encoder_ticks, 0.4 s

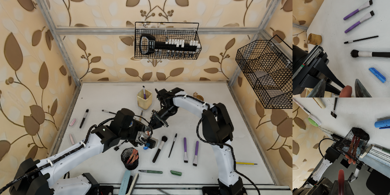R joints 33 126 104 -73 -61 45, 265 43 145, -52 71 -47, -44 -70 -56, 9. L joints -40 66 45 -18 22 77, 221 38 184, 30 -74 -60, -66 29 -69, 44. Camera -141 44 857, 66 1 -75, 1 -100 -1
2422,3487,3234,1220,1351,2555,9,1595,2796,2557,1840,2298,2928,44

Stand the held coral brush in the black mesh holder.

2422,3487,3234,1220,1351,2555,0,1594,2800,2543,1852,2290,2916,26
